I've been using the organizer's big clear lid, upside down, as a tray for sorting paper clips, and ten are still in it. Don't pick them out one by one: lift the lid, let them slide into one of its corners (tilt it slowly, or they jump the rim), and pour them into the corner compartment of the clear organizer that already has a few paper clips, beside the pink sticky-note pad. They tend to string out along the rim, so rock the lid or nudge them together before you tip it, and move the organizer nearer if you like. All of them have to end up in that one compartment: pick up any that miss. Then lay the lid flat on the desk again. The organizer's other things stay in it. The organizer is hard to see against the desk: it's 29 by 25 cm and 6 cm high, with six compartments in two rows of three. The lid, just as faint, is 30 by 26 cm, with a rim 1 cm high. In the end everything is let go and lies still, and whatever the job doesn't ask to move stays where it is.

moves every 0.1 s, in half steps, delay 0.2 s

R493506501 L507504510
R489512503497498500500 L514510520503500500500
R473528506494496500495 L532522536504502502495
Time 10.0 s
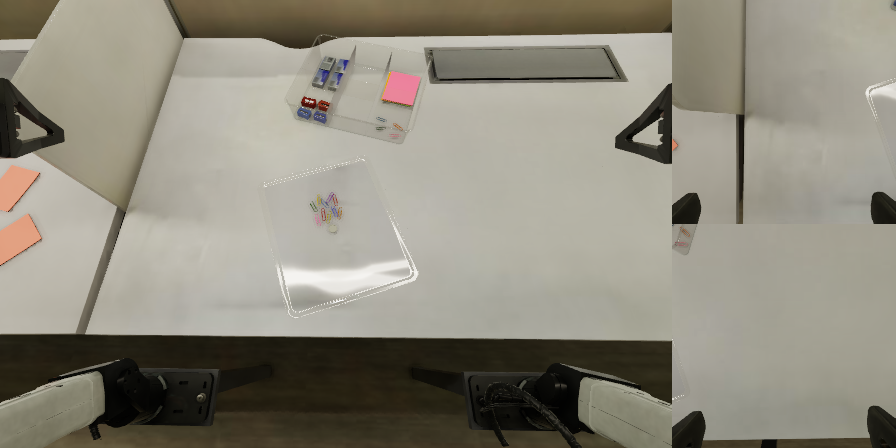C566 R594566300502589546600499499094 L416564305500587549600501498094

R459538512493496498495 L544534552506502500495
R450546514490496498490 L551536562508502500491
R453544517492498497492 L549534569508498500494
R459544520493500496500 L548534573510498502500
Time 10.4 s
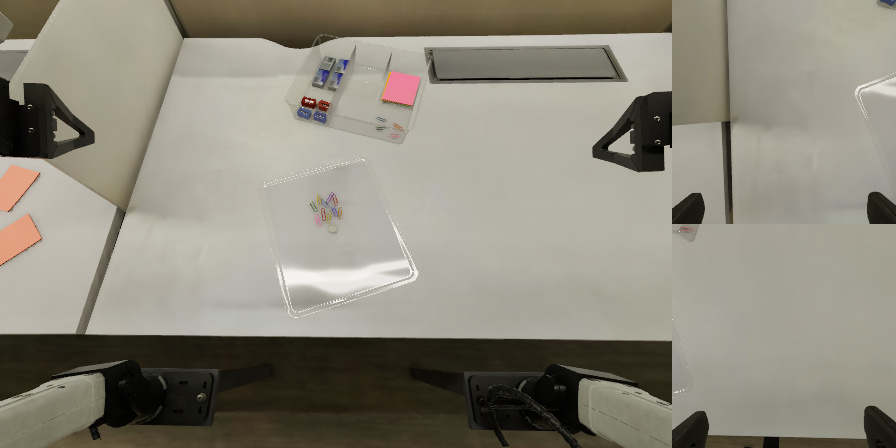C566 R589570300499591541600499504089 L423568309504588548600499493088

R474534516494504497500 L530520557510494502500
R473536518494504497493 L531520556511494500494
R467538518494502497493 L537520559513496502494
R456548517492500497500 L549530566511500500500
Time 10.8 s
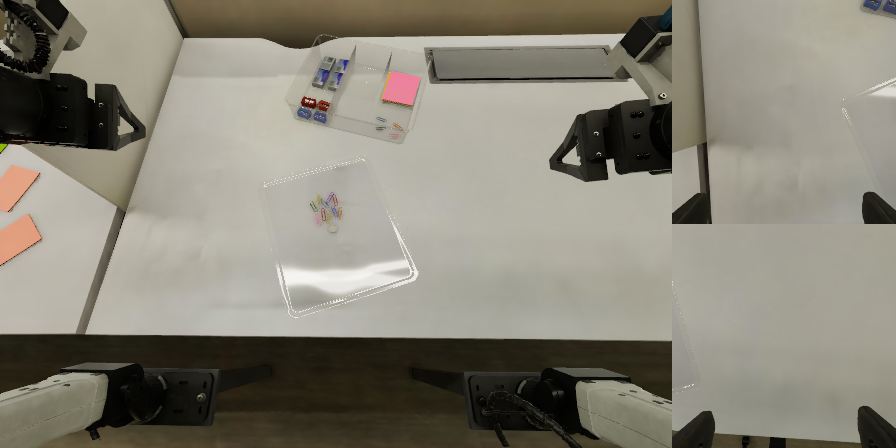C566 R581577302498593537600499507082 L431575317506587549599499490083

R467538515492502497500 L538526555510498502500
R470538518493502496493 L536524557510496502493
R467540518494502497493 L540522559513496502493
R457550516492498497500 L551528568511498500500
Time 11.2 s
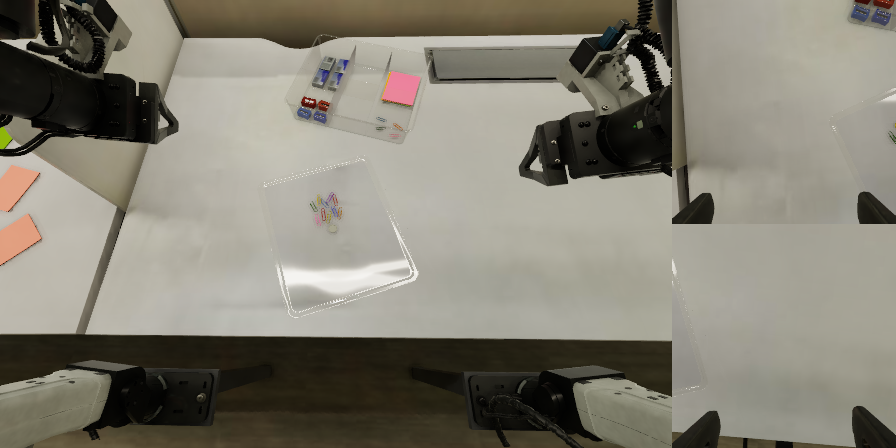C566 R575583304498595532599499510075 L439580324507586550599499487078

R467540512492500497500 L538524555508498500500
R467538515493500496492 L538522557511498500494
R464540515493500496492 L543520562514498500494
R454550513490498496500 L555526569514500500500
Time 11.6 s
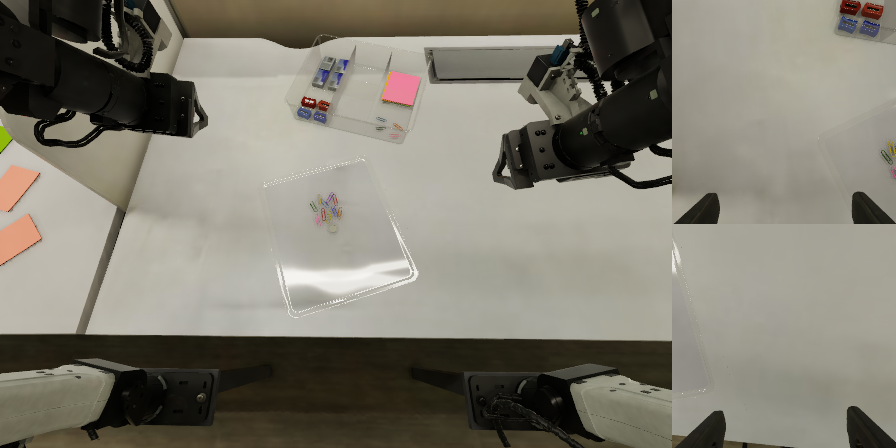C566 R569589306497596528599499513069 L447585331509585552599499485072

R467544509490500496500 L543524556511498500500
R467542509492502497493 L541520557511498500493
R464542512493502496493 L544510563516498499493
R454552513490498496500 L556514573516500499500
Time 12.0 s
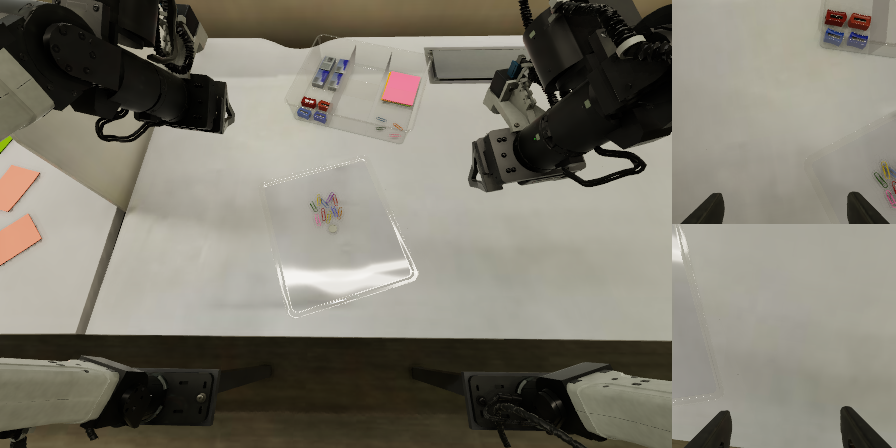C566 R562595308497597523599499516062 L455590338511584554598499482066

R464544509490500496500 L545504565516500499500
R467544509490500496493 L547498566517500498494
R464542509490500496493 L548496568518498496494
R455548510490496496500 L561504578518500496500
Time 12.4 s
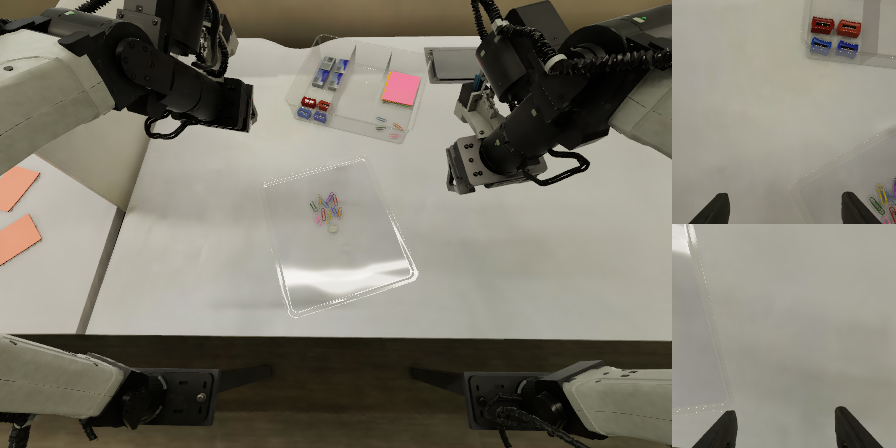C566 R556602310498598518598499518055 L462597344512583554598499480060

R463538511493498496500 L550506563516500499500
R463532513494498497493 L548508562514500497494
R457532516494498497493 L549504566517498498494
R449538519493498498500 L561508578517500498500
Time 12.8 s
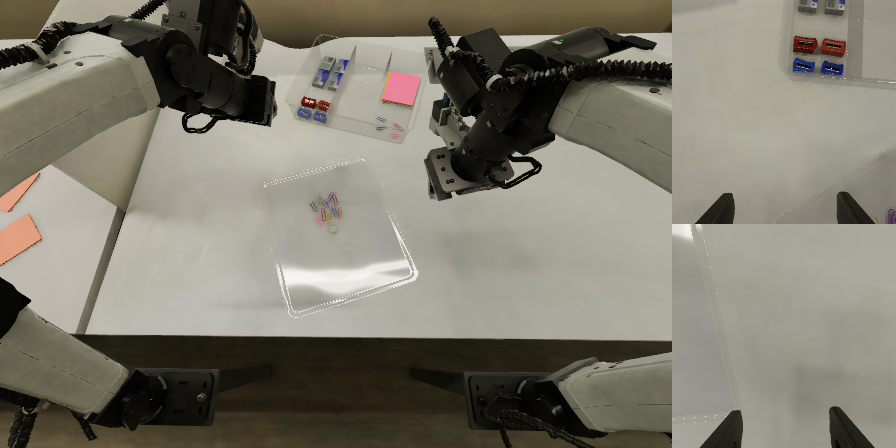C566 R550609310499599512598498521049 L470601352514582556597499477055

R457530516494498500500 L550506563514500497500
R459528515494498500492 L550510560514500497493
R456528515493498501492 L550510563514500497493
R443536516490496501500 L561512575517500498500
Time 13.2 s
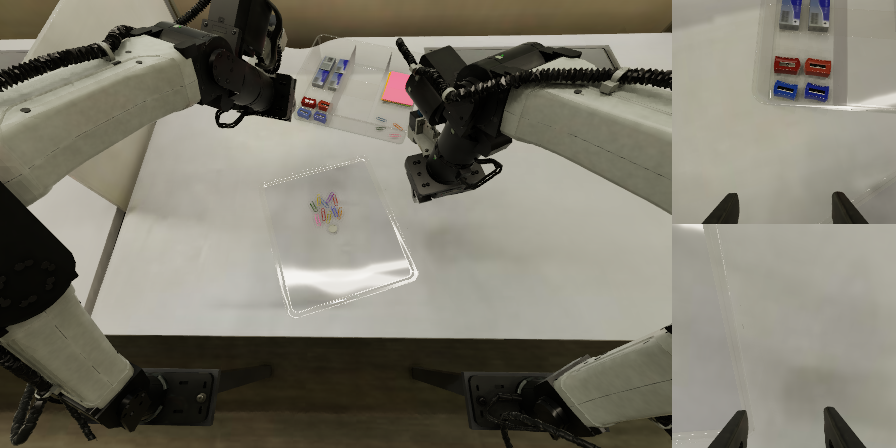C566 R544616312500600508597498524043 L478606359516580558597499475050

R453530509492498500500 L550510560514500497500
R460526505492498500495 L550514558513500499494
R462522503493498501495 L552512561513500499494
R460524505491498503500 L557512568514500497500
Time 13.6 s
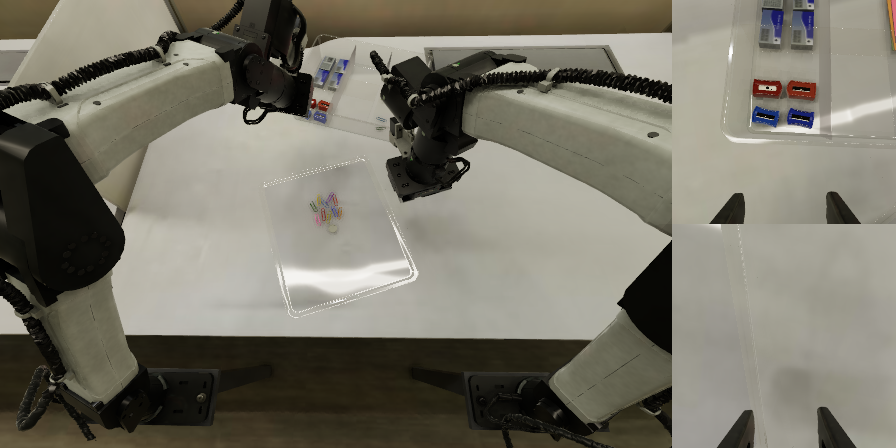C566 R538621315502600505596497527036 L486611366518578560596499472044

R466522499490498501500 L546514551511500497500
R472516497491500503500 L536518540508500500500
R476510498493500501500 L530512537507500502500
R477506497494502503500 L532508539508500500500
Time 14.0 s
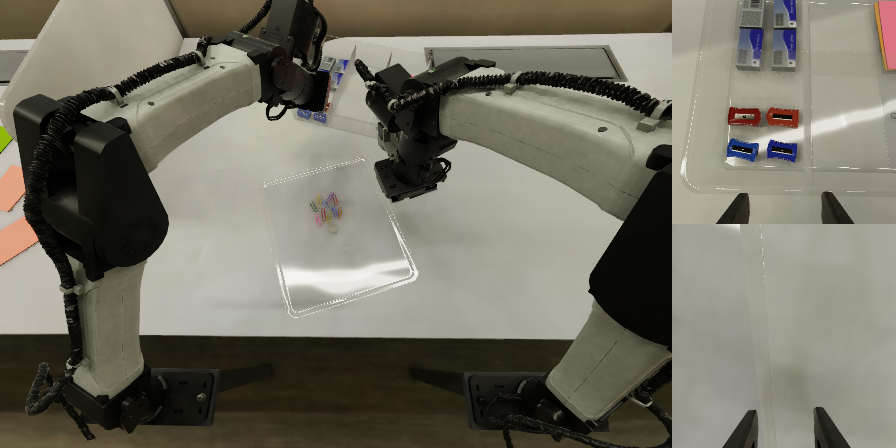C566 R534625317502600503596497529033 L493615373520577561595499470040

R479508495494500503500 L526514530
R483508491493500501500 L518516519
R485506493493500501500 L514518514500498506495
R485504493493502501500 L511516512500498506495
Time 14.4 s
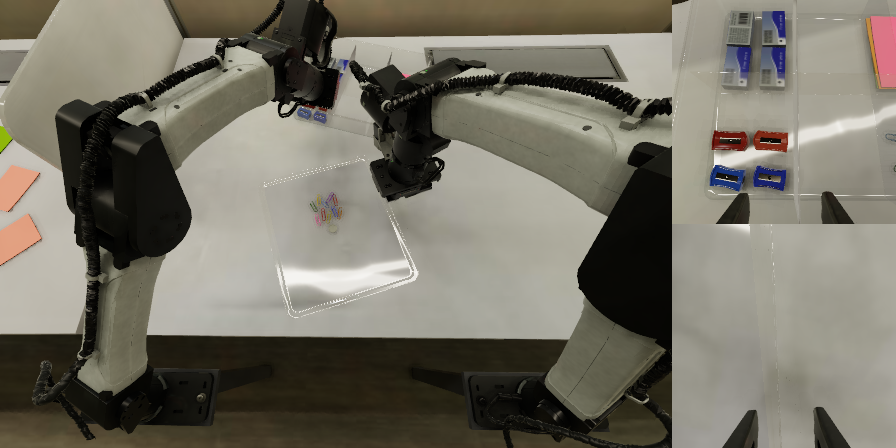C566 R533626317502600503596498529033 L498616378522574563595498469040

R486502491494502503500 L511516512500500506500
R487502490494502503500 L507518507498498507500
R487502490493500501500 L503510509501498504500
R487502490493500501500 L500500508
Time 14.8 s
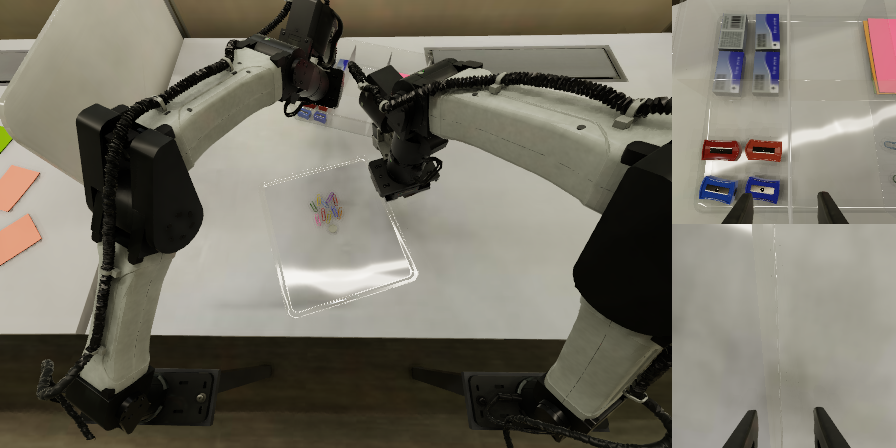C566 R532626318502600503596498529033 L500618380522574563595499468035

R487502490493500501500 L498498507
R489502488493500501500 L498498507
R489502488493500501500 L500502506
R493502487493500501500 L498504504
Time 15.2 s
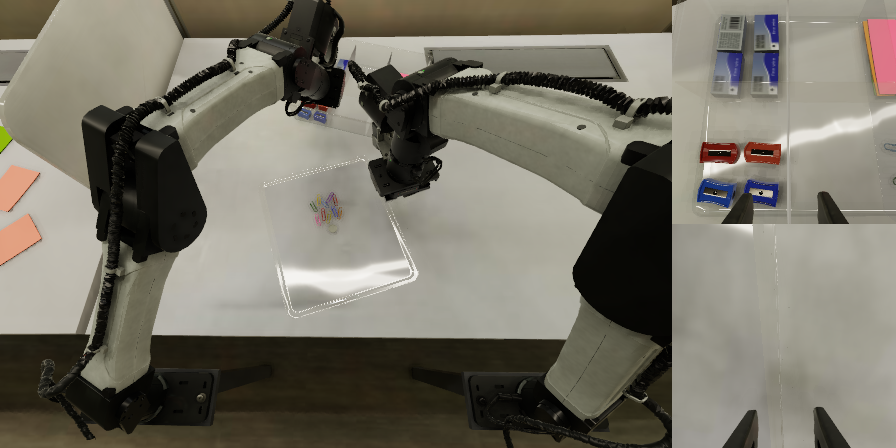C566 R532626318501600503596498529033 L500617380522574563595499468035

R495502489494502500500 L497504506
R497502489494502500500 L498504507
R496502490494502500500 L500504506
R497502489494502500500 L500504506
R497502489494500500500 L497504506
R497502489494500500500 L498504504
R497502489494500500500 L498504504
R497502489494500500500 L498504504
R497502489494500500500 L498504504
R497502489 L498504504
R499502490 L498504504
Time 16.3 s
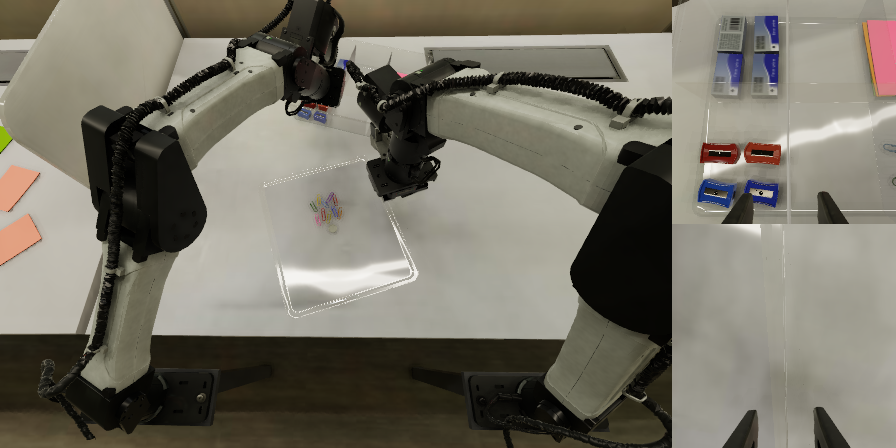C566 R531626318501600502596499529033 L500617380522574563595499468035

R500502492 L498504504
R503500494 L500504506
R502500496 L498506504
R503498497 L501506501
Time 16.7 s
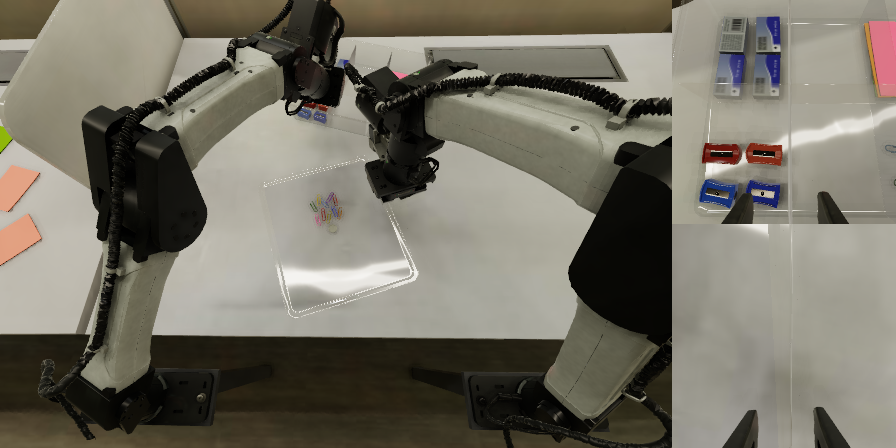C566 R531627317500600501596499529033 L500617381521574564595499469035

L500506500
L501506499
L501504499
L501504499
L501504499
L501504499
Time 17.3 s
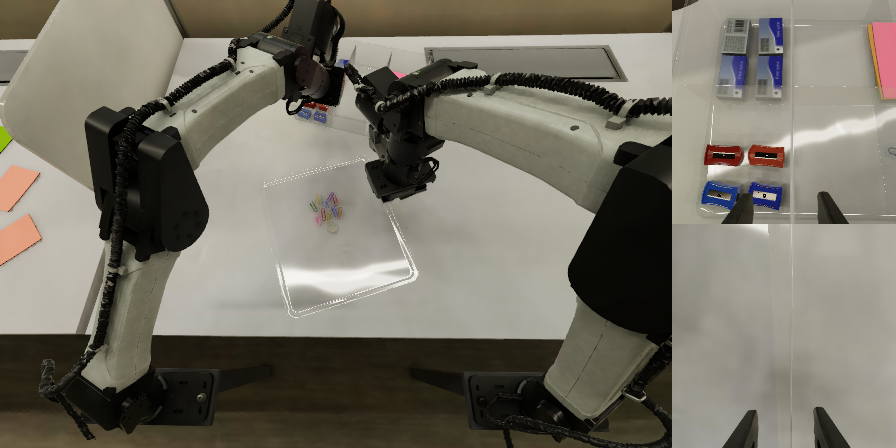C566 R531626317500600501596499529033 L500617381521574564595500469035

L501504499
L501504499
L501504499
L500504500
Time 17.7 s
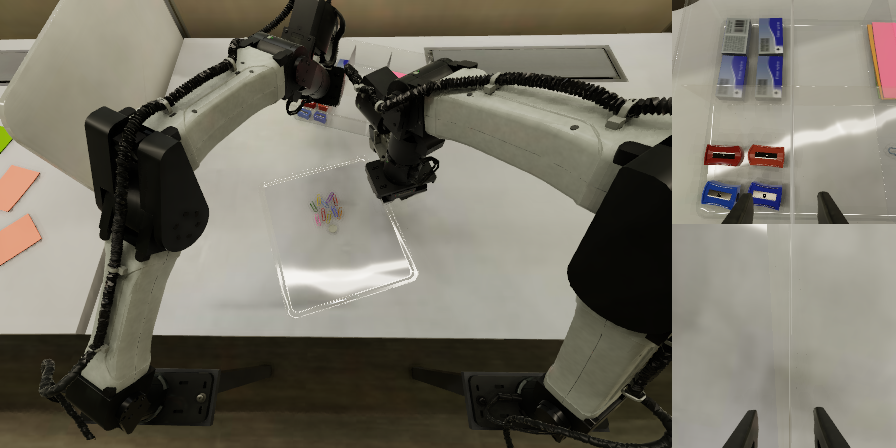C566 R531626316501600500596499529033 L500617381521574564595500469035

R501512499 L501508501
R503524494 L503512506
R504538493499500499500 L507520510
R504552493 L508526514500502500500
R503560497 L508532514
R500562500 L510532516
R500546503 L508520514
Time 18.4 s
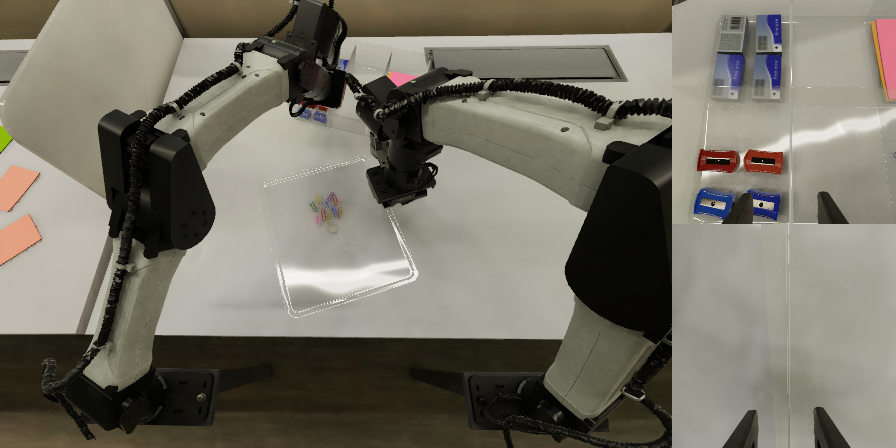C566 R532630315502600498596499529033 L501621382520574564595500469035

R497538506 L508512517506502497500
R496534507 L508510517507504496500
R497532506 L508512517507504496500
R500532503 L508518514506504497500
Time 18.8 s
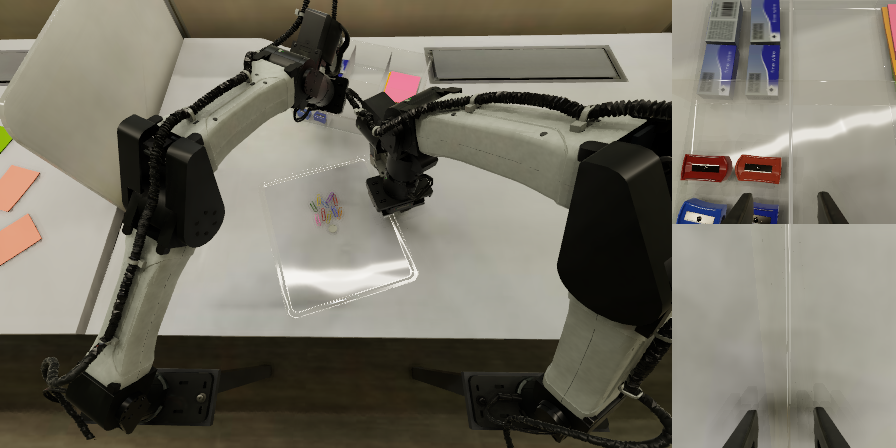C566 R532636314502600498596499529033 L501625384520575563595500469035

R499526501 L505518511
R500526500 L505514509
R500528500 L504510507
R499522501 L503506506
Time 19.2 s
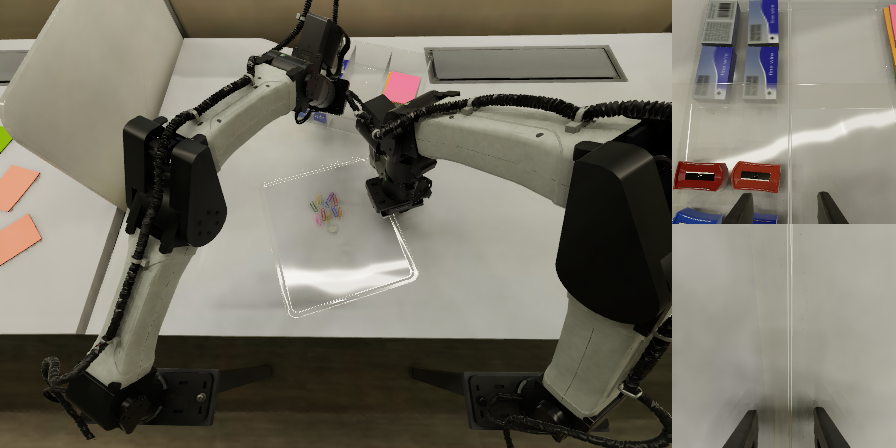C566 R532637315502600498596499529033 L502627385520574564595501469035

R498518504 L501508504501502499500
R496512507504498502500 L500508500
R496512507
R496512507 L500504500
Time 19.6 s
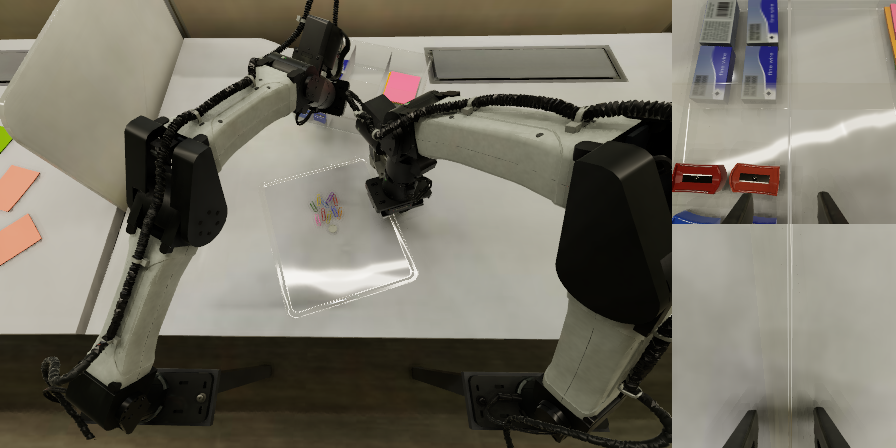C566 R532637315502600498596499529033 L502627385520574564595500469035

R494512508 L500504500
R494512508 L500504500
R494512508
R496512510
R494512508
R496512507
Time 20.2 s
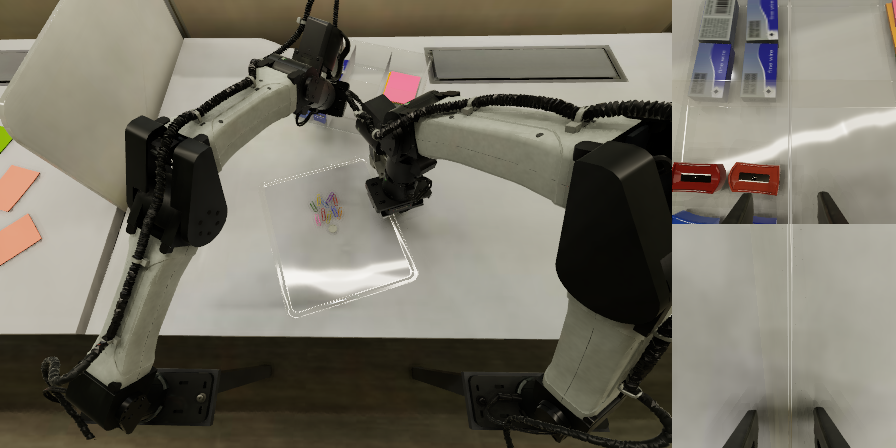C566 R532637315502600498596499529033 L502628385520574564595501469035

R496512507
R496512507 L499498496
R496512507 L499498496
R496512507 L500498494
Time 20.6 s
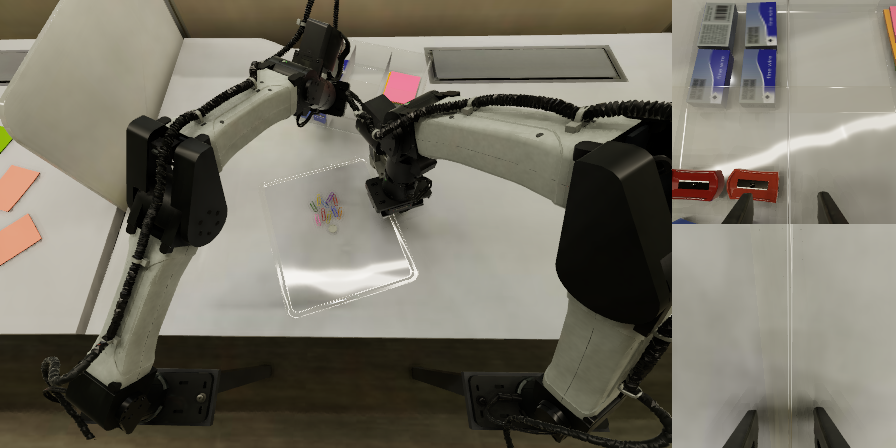C566 R532637315502600498596499529033 L502628386521573565595501469035

R497512506 L500500494
R497512506 L500498494
R498512504 L500500494
R498512504 L500498494
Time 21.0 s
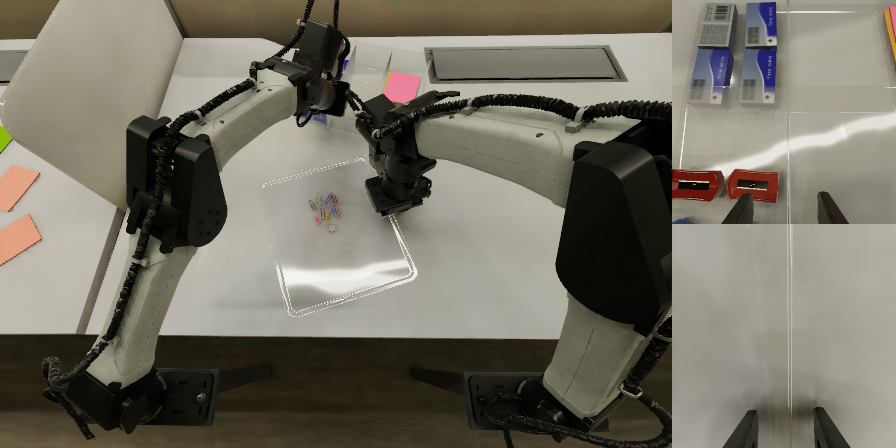C566 R532637315502600499596499529033 L502628386521573565595501469035

R500512503 L499500493
R499512501 L500498494
R500512500 L499500493
R501512499 L499500493
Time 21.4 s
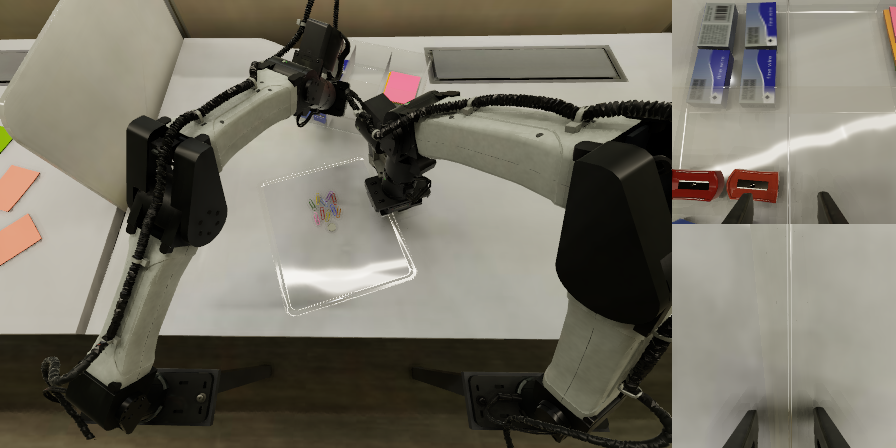C566 R531637316501600499596499529033 L502628386521573565595501469035

R501512499 L499498493
R503512497 L499498493
R503512497 L499498493
R503512497 L499500493
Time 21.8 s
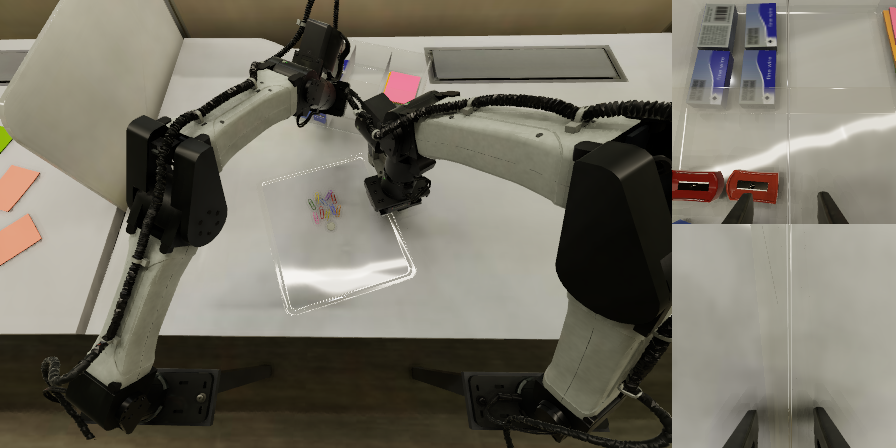C566 R531637316501600500596499529033 L503628386521573565595501469035

R503512497499500499481 L499500493494502500476
R504512496499500499481 L499500493494502500476
R507512496497500497489 L500498492496502501487
R511510495 L502498493
R511510495 L500498492
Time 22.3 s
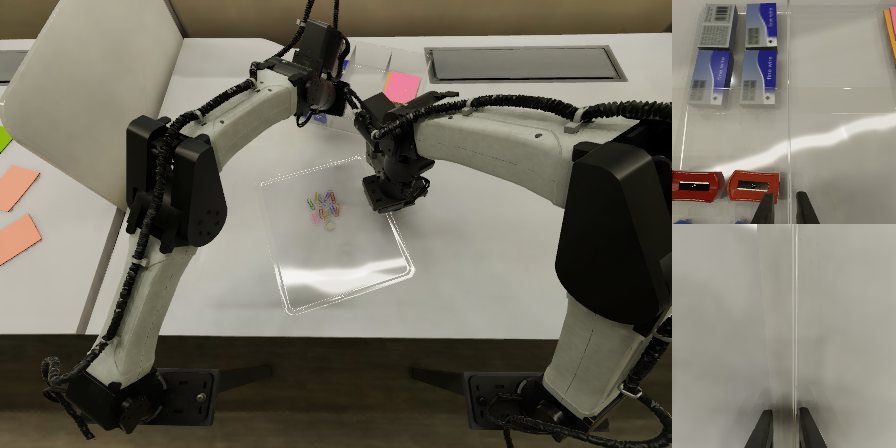C566 R530637316498600500596501529015 L502628386521573565595501469012

R513510493 L499498493
R513510493497500494487 L499498493494502500487
R513512493497500494487 L499498493494502500487
R511512492496500496500 L499498493
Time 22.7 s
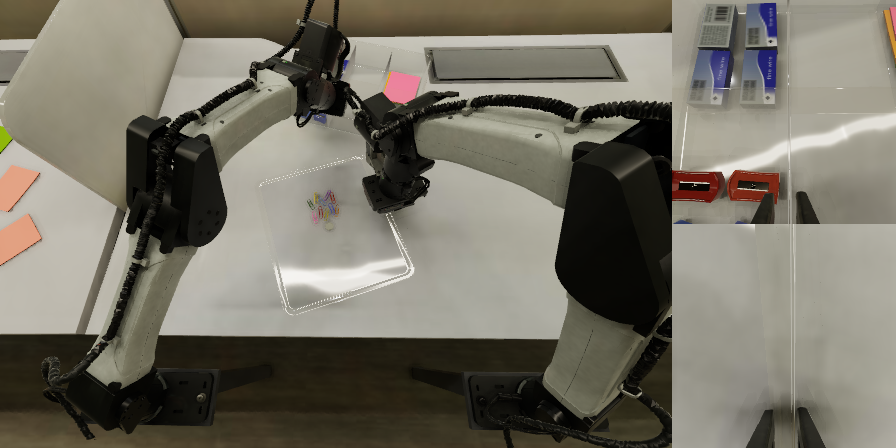C566 R530637316498600501596501529009 L503628386521573565595501468007

R511512492496500496500 L500498494
R511512492496500496500 L500498494
R511512492496500496500 L499498493
R511512492496500496500 L500498494
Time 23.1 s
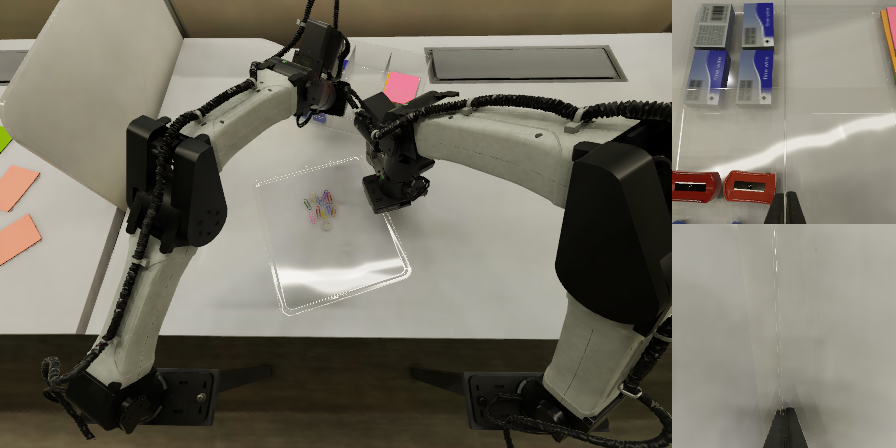C566 R530637317499600501596501529001 L503628385522573565595500468002

R511512492496500496500 L500498494
R507482490496500498500 L499498493
R503452489497500503500 L499498496
R503450489 L497498494
R502446490 L497498494
R503442492497500506500 L500498494
R503434492497500508500 L499498496
R502428493498500510500 L499498496
R507420493501498510500 L497498494
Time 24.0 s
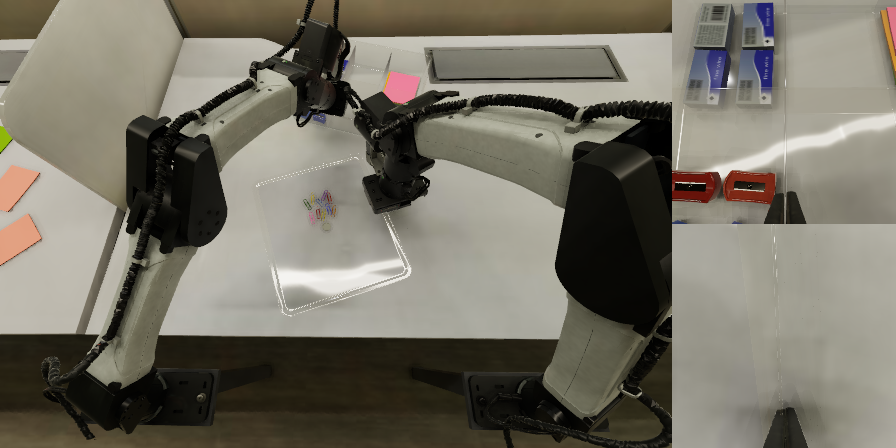C566 R530637316498600500596502529001 L503628385522573565595500468002

R516412496503498509500 L500498494
R534394498507496502500 L500498494
R548380498513494496500 L499498496
R559366498517492492500 L499498496
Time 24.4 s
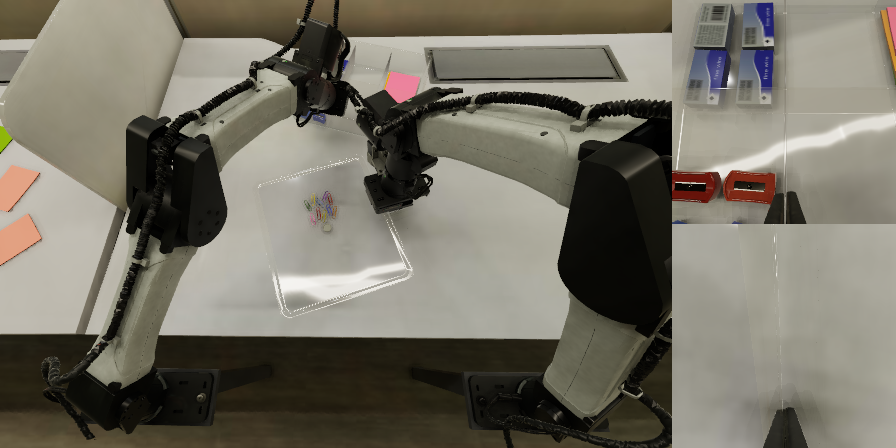C566 R531636315498600498596503529001 L503628385522573565595500468002

R566358500520492489500 L499498496
R561372500517492489500 L499498496
R564374497517492486500 L499498496
R567374494519490485500 L499500496
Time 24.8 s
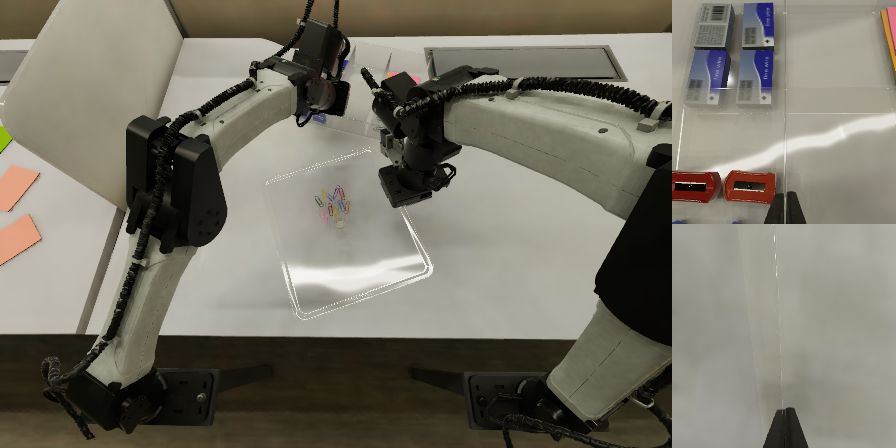C566 R537626315502600501595498531001 L503628385522573565595500468002

R562380493517492486500
R565370493519492488500
R569368492520492486500
R564378489517492486500
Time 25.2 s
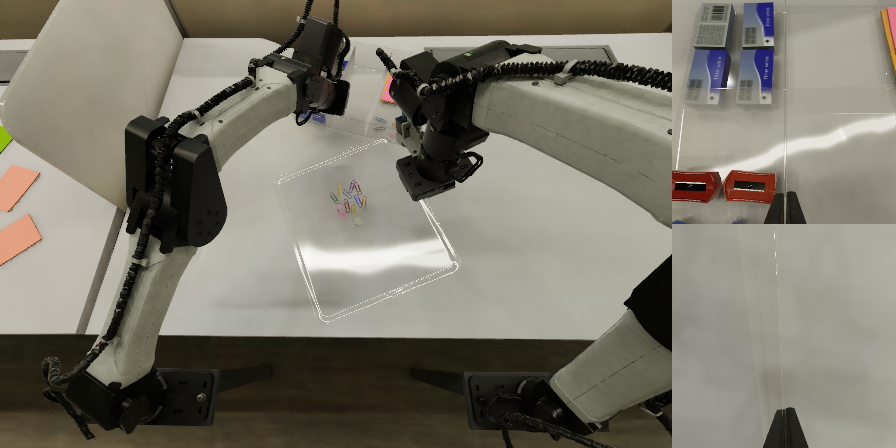C566 R545616314509599505594490534001 L502628385521574564595500468002

R571378487519494485500
R577378488519494485500
R568392487516496488500
R575392489516498488500
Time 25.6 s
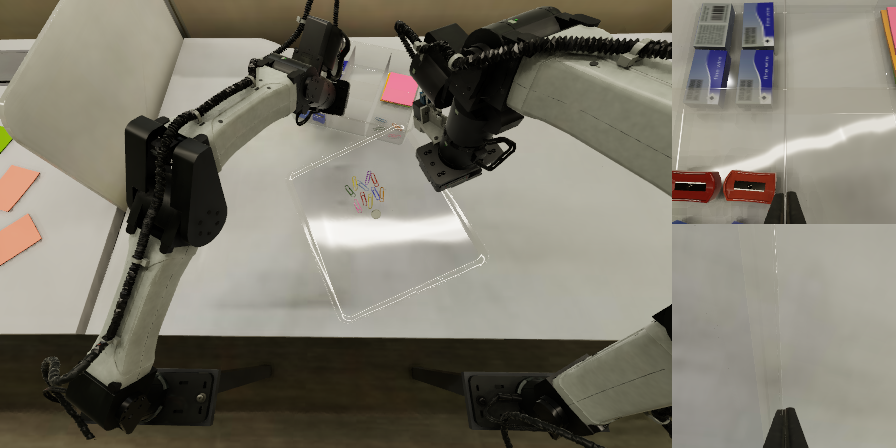C566 R552608314515599509592483535001 L502628385521574564595500468002

R582396490516500488500
R596402494516506488500
R605404497517510489500
R605410499516512490500
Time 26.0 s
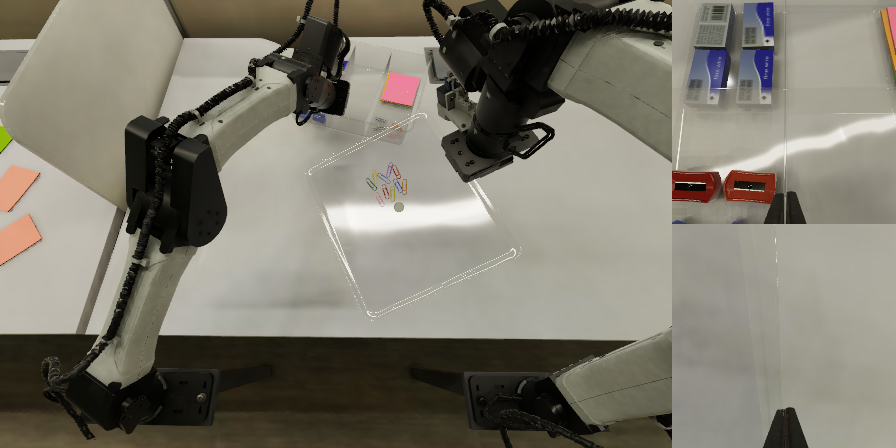C566 R563601315521597511591477533001 L502628385521574564595500468002

R600414501514512489500
R596418499514512489500
R593424496512512489500
R591430491510512490500
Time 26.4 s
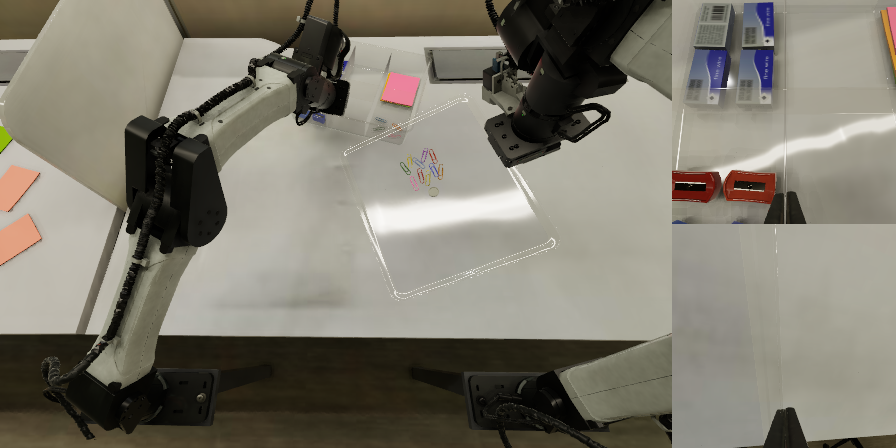C566 R578597318525596512593473524001 L502628385521574564595500468002

R591434488509514489500
R585440485509514489500
R581442483509516489500
R580446482510516490500
